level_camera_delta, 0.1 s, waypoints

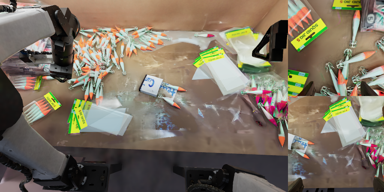R 281 238 205, 2 89 45, 100 -1 -4, 93. L -321 451 306, -47 88 -2, -11 -4 99, 61. Camera 549, -2 91 42, 100 2 0

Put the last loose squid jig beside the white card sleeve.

R500500500 L470517518500496503501
